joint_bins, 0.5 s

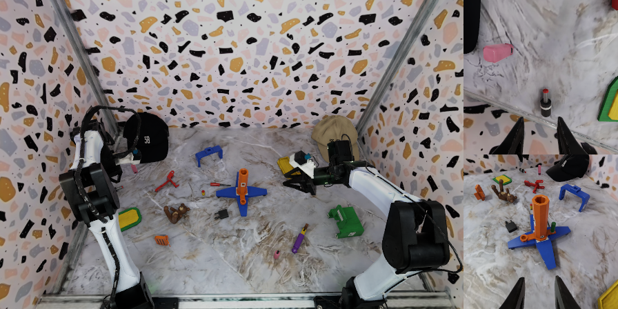R joints 4 95 65 -32 -56 -57, 354 -145 164, 23 84 -49, 97 -25 1, 30. L joints 23 133 121 -76 0 84, 428 479 77, 6 0 -100, -88 -48 -5, 34. Camera -139 70 867, 65 -3 -76, -2 -100 3

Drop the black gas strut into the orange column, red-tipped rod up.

128 128 128 128 128 128 82 129 129 129 127 128 128 90
